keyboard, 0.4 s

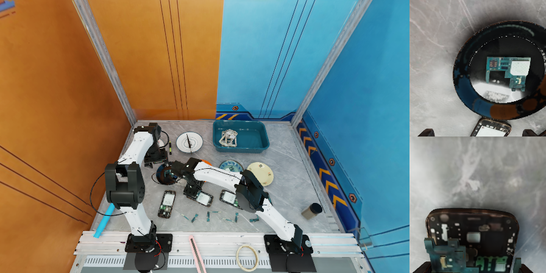R -46 847 346, 3 100 -1, 41 0 91, 58. L -235 755 454, 0 100 -2, 97 0 23, 66. Camera 874, 0 76 65, 100 0 0

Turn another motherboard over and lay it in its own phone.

R> x7
